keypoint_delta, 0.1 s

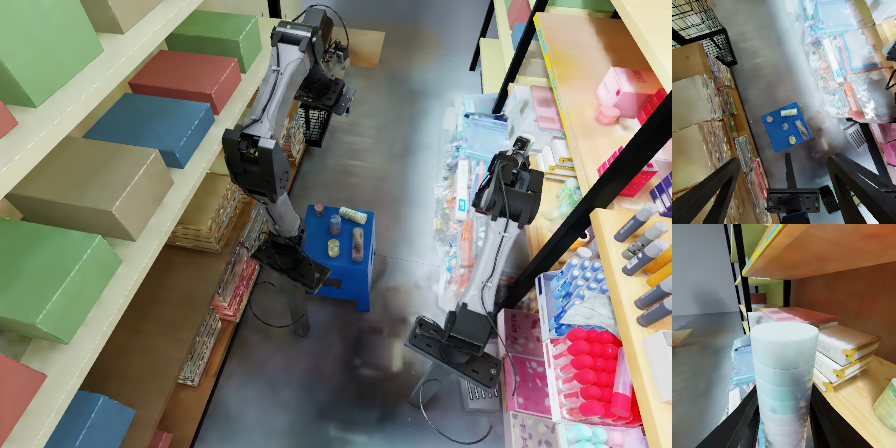R 557 752 846, 64 -1 77, 77 -2 -64, 45. L -13 537 781, 27 87 42, 86 -2 -52, 92. Camera 1321, 0 79 61, 100 0 0

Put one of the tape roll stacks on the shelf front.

R523483496529477474460481532
